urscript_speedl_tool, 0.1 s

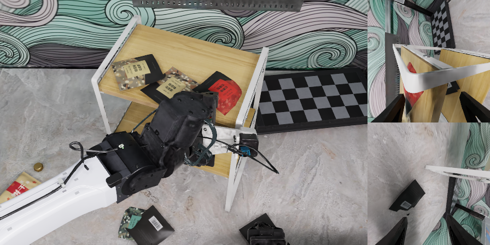R 161 821 303, 2 65 76, -1 -76 65, 59. L 55 606 456, 47 46 75, -2 86 -51, 83. Camera 924, 0 81 59, 100 0 0

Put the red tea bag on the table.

speedl(in_tool([0.001, 0.001, -0.006, -0.02, 0.03, 0.03]), a=5) # right
rq_move(85) # right
speedl(in_tool([0.003, -0.012, 0.027, 0.00, 0.00, 0.00]), a=5) # left
rq_move(20) # left
